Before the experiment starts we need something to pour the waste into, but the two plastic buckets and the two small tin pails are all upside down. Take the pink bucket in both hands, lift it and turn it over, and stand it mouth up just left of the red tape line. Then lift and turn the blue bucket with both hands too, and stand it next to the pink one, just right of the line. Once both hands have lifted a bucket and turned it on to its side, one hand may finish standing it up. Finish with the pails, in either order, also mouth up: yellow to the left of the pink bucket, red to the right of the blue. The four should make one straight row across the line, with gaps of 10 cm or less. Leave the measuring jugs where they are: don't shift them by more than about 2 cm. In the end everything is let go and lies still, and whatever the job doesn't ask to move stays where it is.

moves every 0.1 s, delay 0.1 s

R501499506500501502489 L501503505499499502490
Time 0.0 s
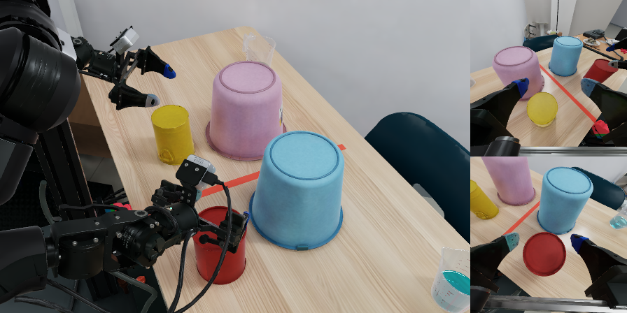C545 R496647370555549567581489442094e421604313 L467634438594525477477497403094e369603438

R503499511500503504489 L503503511498498504490
R507498530503507508463 L508510524496496510463
R509499543504510512468 L511515535495495514467
R510500557506511515460 L514518545494494517460e521503535
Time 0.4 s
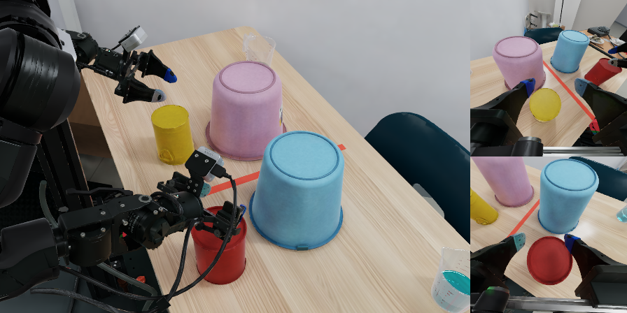C545 R498649377555555563576497435063e423609318 L469638443592534479482488402063e371605442

R510504562506513517460 L515521550493492520460e527502538
R511510564507514518460 L516523553494492522460
R511517561506514520476 L517524551492492522476
R511519557506513520494 L521522550493491520495
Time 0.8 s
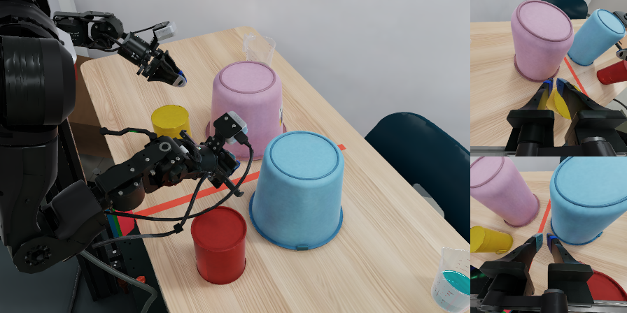C545 R502651401553563557559521422003e432622338 L475648461579559481497473404003e383607455

R512518554505513518500e532506547 L523521546494491519500
R510516539503509513500e529501528 L520514533495494513500
R507511525501505509500 L516508522496495508500
R504507510500503505500 L508504510498497504500
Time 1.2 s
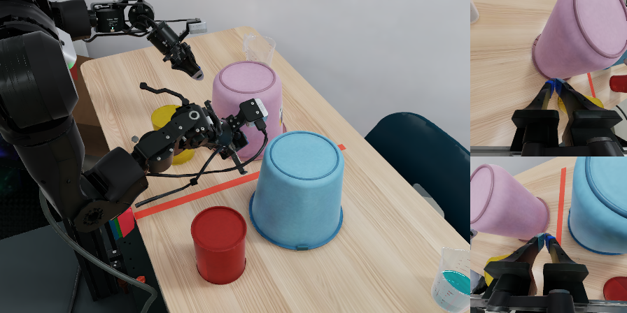C545 R507657420547570554541538417000e442626355 L483655476564575483514467407000e400609462

R500504504 L504501504
L502499502
L502498501
L501498501
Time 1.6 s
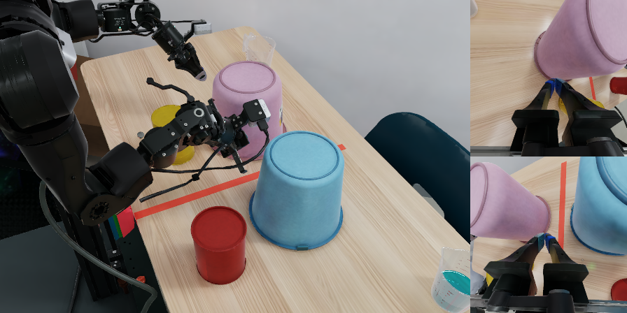C545 R507659422545571554538539416000e443625358 L484657478562577483516466407000e403610463

L501498501
L501498502
L501498502
L501498502
L501498502
L501498502
L501498502
L501498502
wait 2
R498499504501502501500 L502503508499499502500
R496498509501503503500 L504505515498498505500
R501501520503505507500 L514511520496495509500
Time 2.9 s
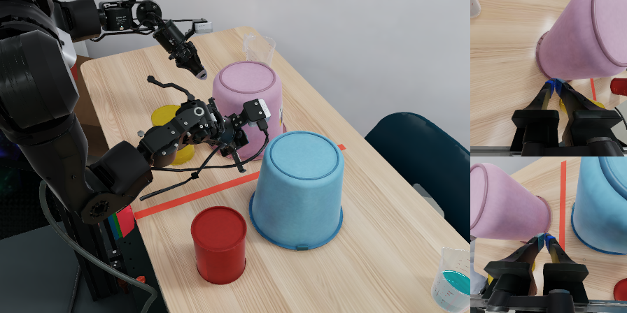C545 R507659423545572553536540416000e444625359 L484657480561578483518466408000e407609463

R507504529504506510500e524494519 L524516521494494512500
R517510530503506512500e535490521 L531516511494495511500
R526516525499505511500 L531514502495495510500
R520514520498505509500 L523510493496497507500
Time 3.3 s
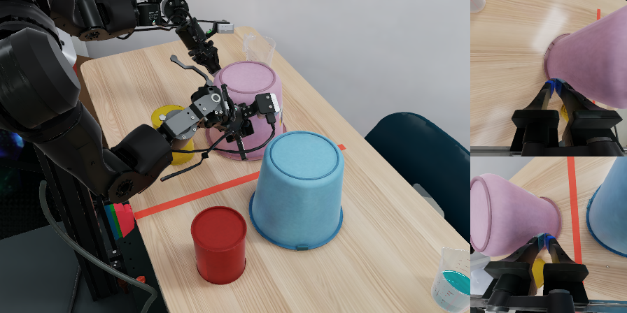C545 R511661434539575553522549416000e453622367 L494662486550585482530464412000e425607463

R512510516498504506500 L516506490497499504500
R500505517500500503500 L511502487498500501500
R492501518501497502500 L510499482497502498500
R484494521505494503500 L516494476496505494500
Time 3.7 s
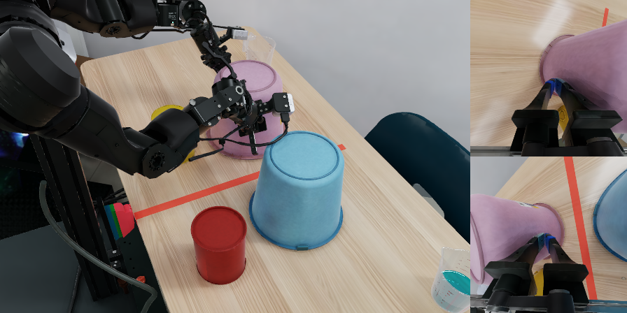C545 R517664439538579549513548413000e463617372 L499665485545588482535465413000e435604461

R477489527508491504500 L520491470493507492500
R474482527512489502500 L519486468493509490500
R471477527514487500500 L518481465493510487500
R467469525517485496500 L514473463494512482500
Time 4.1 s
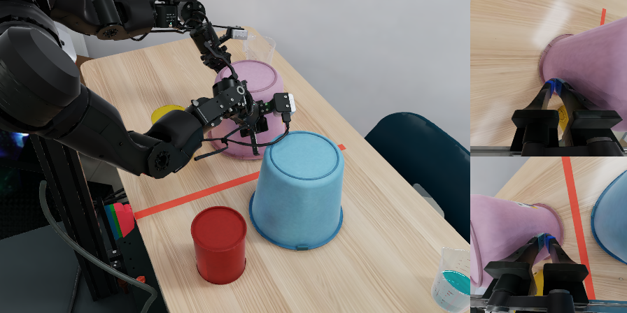C545 R518664438539578549514548413000e465617369 L500663483547587482532464412000e432606461

R465462524520484492500 L510468462496513480500
R463459521521483489500e489511470 L506466458497514477500
R463457518522482487500e491508467 L504464455496514475500
R463463519519482490500 L503471457495513480500
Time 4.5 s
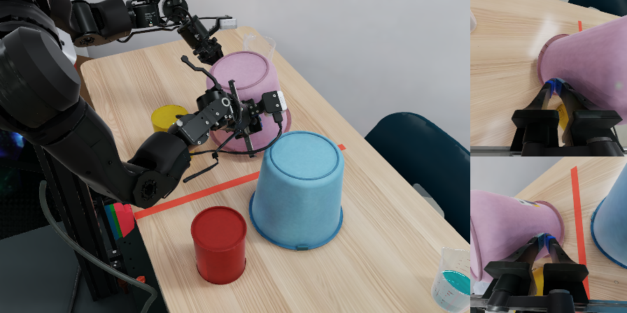C545 R515656435546564562528555422000e460622358 L497654480562576481518462409000e420610462

R464468522516484494500 L505476460495512484500
R467475525513486498500 L508484464494511488500
R469480528511487500500 L509489466493510492500
R471482529510487501500 L510491468493509493500
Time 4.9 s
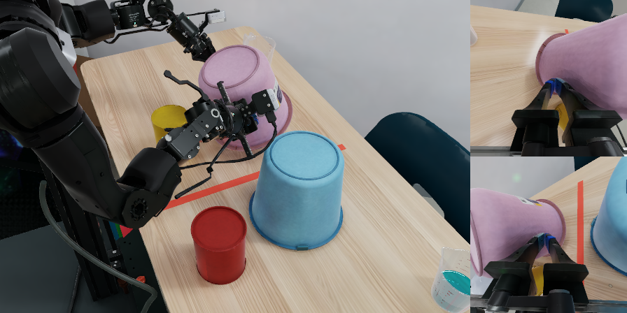C545 R513651432549555568537558427000e458623351 L495649477570569480511462408000e412611462

R471482529509487502500 L511491468493509493500
R471482529509487502500 L511491468493509493500
R471482529509487502500 L511491468493509493500
R471482529509487501500 L511491468493509493500
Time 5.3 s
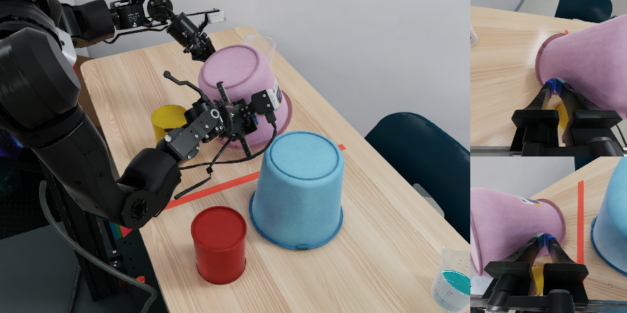C545 R512652432549554568537558427000e458623350 L495649477570569480511462408000e411611461

R472481529510487501500 L510492467493509494500
R469478525511486498500 L506486462494511491500
R467474520513484495500 L502480458495512487500
R462467512516481489500 L495470450496515480500
R459462504518479484500 L488463442497518475500
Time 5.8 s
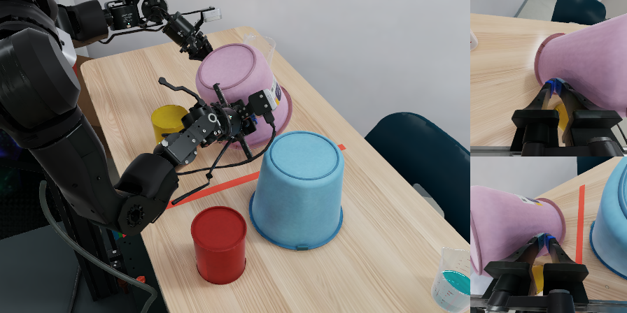C545 R511649430550548572544557431000e457623346 L494645475575563479506463407000e406612461

R458460501520476481500 L485464441498520472500
R459458500520475480500 L484467442498521471500
R459456501521473478500 L483474447499521472500
R459456500521471475500 L484479451500522473500e481472518
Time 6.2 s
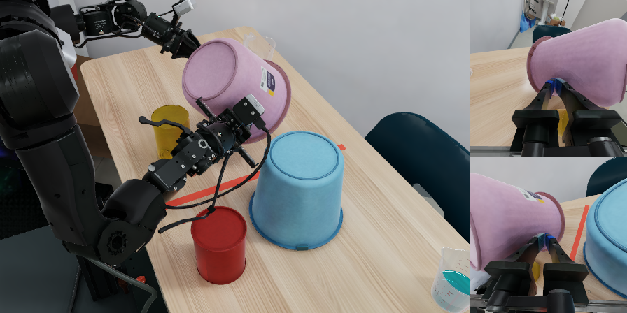C545 R508642422548528583566550444000e454620334 L488633465589535470480471406000e394610458

R458458501521467473500 L484486455503524477500e493457536
R458458500521464469500 L480498458507526483500
R461459499519461465500 L482507462510525487500
R460458500518458461500 L486506468513523487500
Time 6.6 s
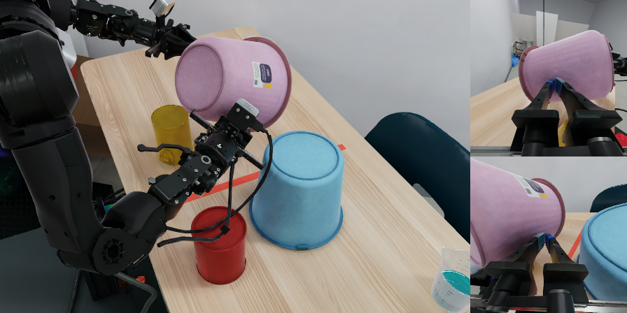C545 R508638418543515589580538455000e455618329 L485623457589504454454494411000e391600466

R460458502516454456500 L489507474516521489500
R459462502513452452500e540481499 L493506479516519489500e515501505
R458468505509450449500e545478503 L498505483517517488500e518499507
R456478507503449449500 L501501489519515486500
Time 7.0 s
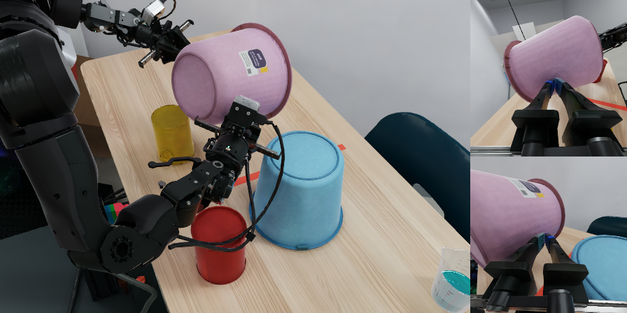C545 R511630417535498594593516466000e460615328 L481626453576505435436526427000e396599469

R457492509497454452500 L504495492517514483500
R467507511492466463500e536481513 L508487491513514480500
R480514515493482475500e524488514 L511486491512514478500
R482513519495488477500 L512487493513514478500
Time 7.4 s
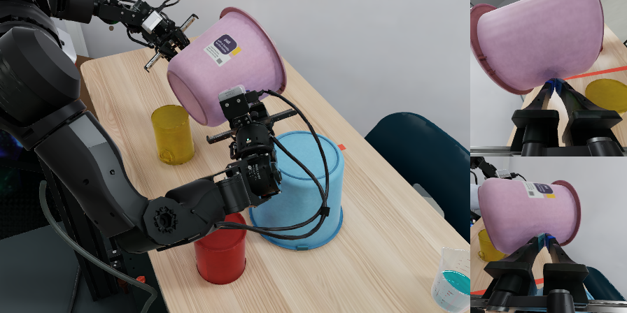C545 R506623419492493599590456504000e473609331 L481631456567519428433557453000e403599471

R482509523498490478500 L514490496514513479500
R481502526502490478500 L515494498515512480500
R481501527502492478500 L515498498516512481500
R481501528502494478500 L516501498517512482500
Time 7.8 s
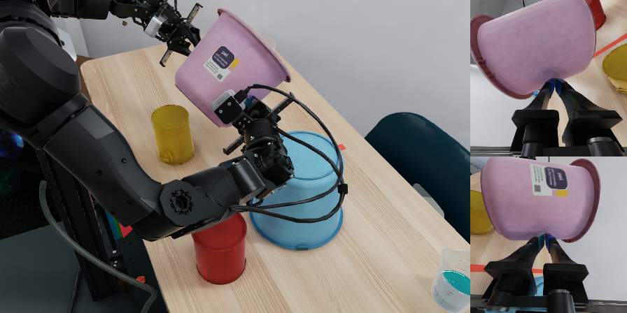C545 R508629423489506599568427512000e478607335 L485632462563526427445582482000e411599471

R481501530502496478500 L517503498518511483500
R480501531501496478500 L518505498519510484500
R478503531500497478500 L518509497520508486500
R478504532499498478500 L521512497520506486500e513498499
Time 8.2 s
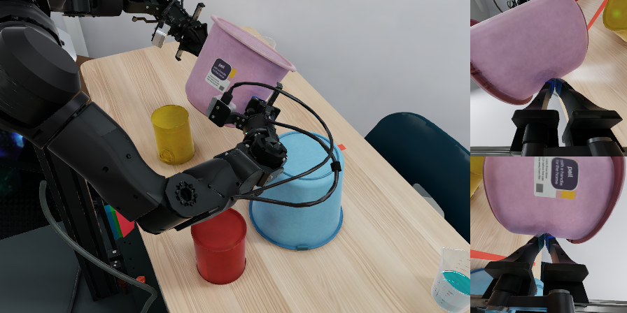C545 R512634429500516599539409515000e478608339 L489637469563539433461590516000e418599471

R476512531498499479500 L521516494520505485500
R474519531497499479500 L522520492520503484500
R473528529497501482500 L521524487517501484500
R475535526497503484500 L522526480515500484500
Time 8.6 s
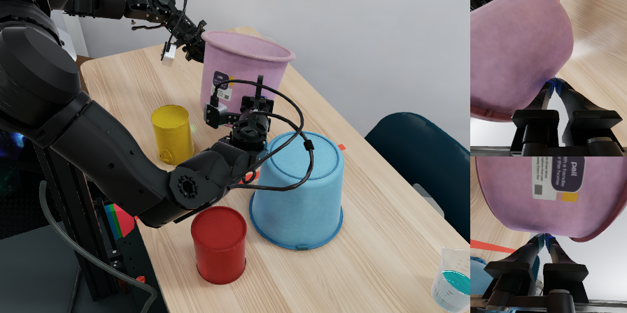C545 R515639436517521596510402519000e478609342 L493647476569552449470584545000e419599471

R473538523499502487500 L520526475511500485500
R472537522501500490500 L519523471507501485500
R471533522501497493500 L519517469503502486500
R470528522501495495500 L519512468500503487500
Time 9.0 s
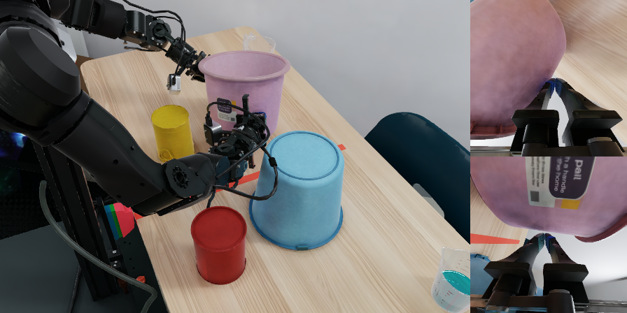C545 R517654439540517590489403523000e473615352 L496664479580554472473572564000e419605467

R471518519501494498500 L518502471499505489500
R471513516499492500500 L514497474498505492500
R475507511499492501500 L509495480497505495500
R483502505500494501500 L505495486497505497500
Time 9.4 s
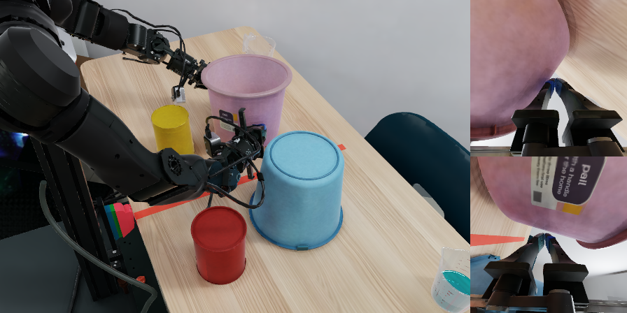C545 R518661438546516587487404525000e470617359 L498667480585548480475572565000e421608464

R490501500500497501500 L503495493498503498500
R497501495499499502500 L502494500499501498500
R501501494499500501500 L501495503499500499500
R502500495499501501500 L500496506500499500500
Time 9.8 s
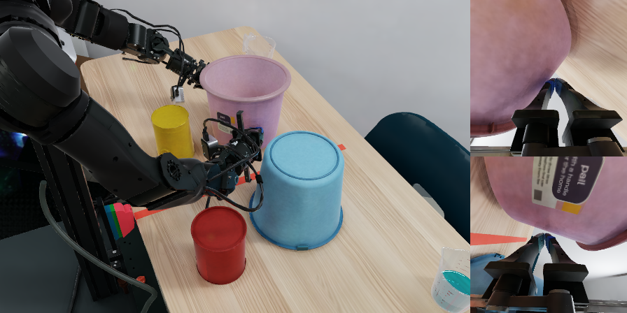C545 R516662437545518588488404526000e470617357 L497667479585548478476572565000e421608464

R501500497 L500498504
R500500498e495503498 L499499503
R500501497e495503499 L500499502
R500502498 L500499502
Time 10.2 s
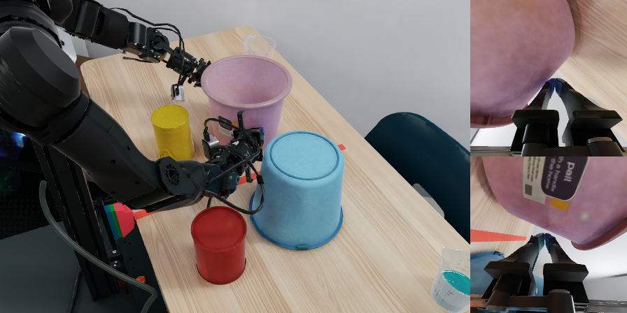C545 R517661436544518588487404526000e469617356 L497666480585547478476573564000e421607464

hold
hold
hold
hold
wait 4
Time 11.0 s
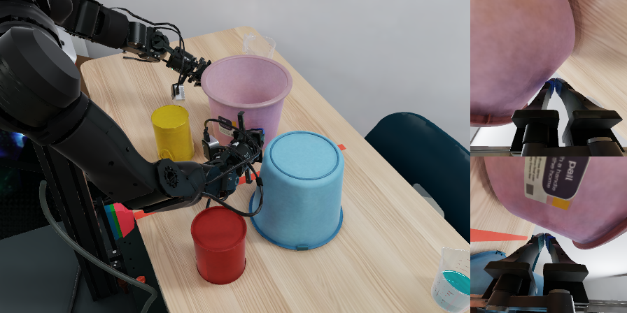C545 R517662436545519587488404526000e469618355 L498666480585547478477573564000e420607464

hold
R500495498501502502500 L495497499496499500500
R500490496502504505500 L491494497493497501500
R503478487504509511500 L481489492486494504500
R504468482504514516500 L473483484479493506500
R504459480506516519500 L468478477475489506500
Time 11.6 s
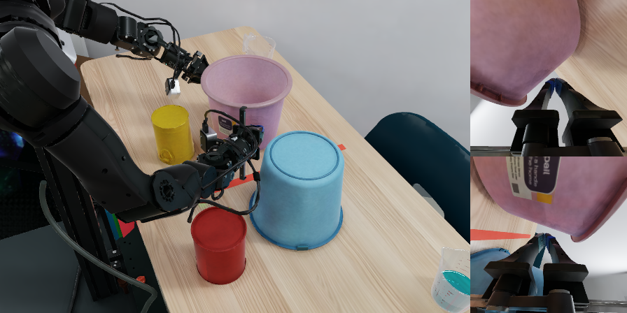C545 R517658434549522585500403525000e468618350 L494662481586546479471579554000e414606467

R503455480508516521500 L467477471473486505500
R506458476508517522500 L469480463473485505500
R508461474508517521500 L471482461474483505500
R511466471507516521500 L476485457474482504500
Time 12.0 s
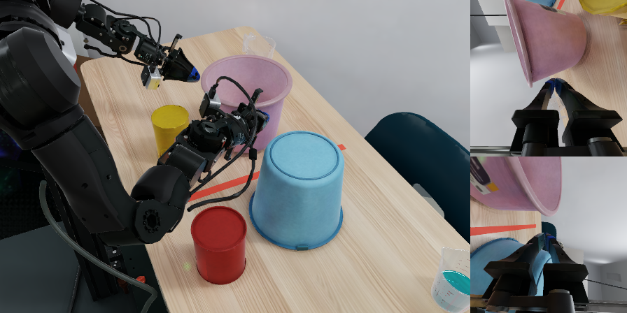C545 R519642424561534572540409510000e464618338 L479652471588545482456589506000e395594471

R513471469507516521500 L480488457475481504500
R517476465506517521500 L488490456474480504500
R518480463506517521500 L493492457474480504500
R522485459506517521500 L501496457473481504500
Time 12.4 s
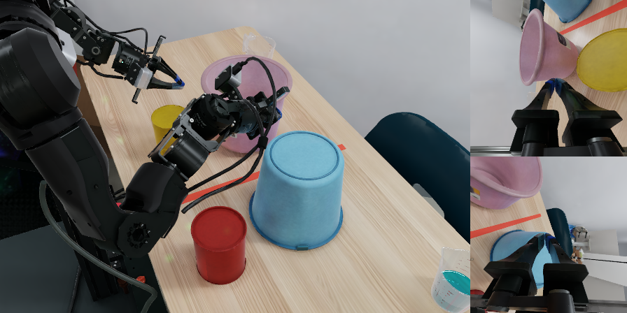C545 R524632411562549561568428488000e463618335 L473647457589546494455580461000e389587471

R523489458506517521500 L506499458472481504500
R525495456506518521500 L513502459472480504500e496543477
R526498458506518521500 L518504461473480504500e501550470
R526507458505519522500e517486490 L523506465473479504500
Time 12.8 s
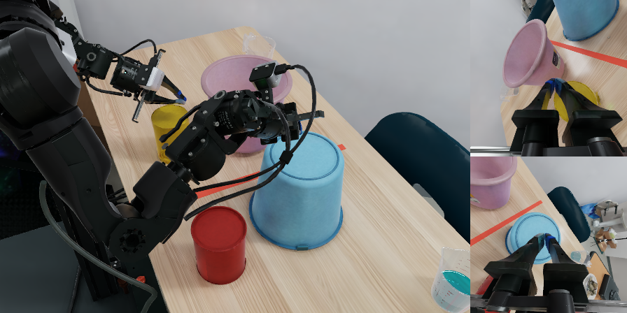C545 R531629396557563553582456464000e464617335 L476648442586551502469555422000e389599465

R525510461506518522500e519484489 L527509468473479504500
R523518462504518523500 L532512471473479503500
R521521467505519524500 L534516474474479504500
R517524475505518523500 L536517479475480505500
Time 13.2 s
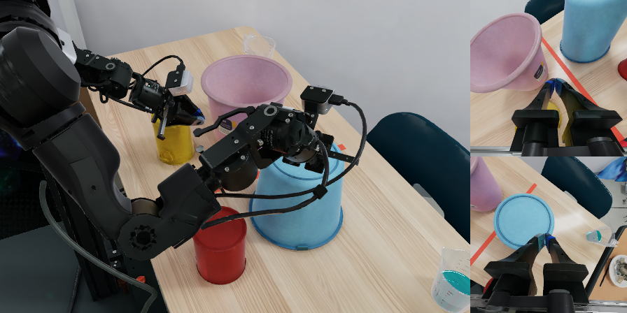C545 R539634381545576546581487442000e471612333 L488651429582558506494519402000e396617450

R514527481506517521500 L536517482476481505500
R508523490505513516500 L528513490483485504500e526514463
R505517492503509512500e509492501 L518510492489490503500e517508471
R503507497502504506500e506493498 L508507495494495502500
